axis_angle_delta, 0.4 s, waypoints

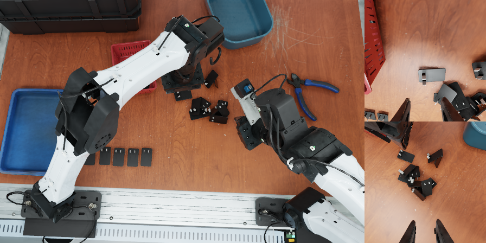R 220 -147 132, 47 34 -82, 58 -82 0, 26. L 318 7 67, -2 7 -100, 24 -97 -7, 37. Camera 8 4 855, 26 -1 -96, 4 -100 2

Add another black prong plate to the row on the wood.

right gripper: 2.6
left position: 0.0 0.4 -4.3; rotation: 0.92 0.05 0.39 0.1; gripper: 3.8
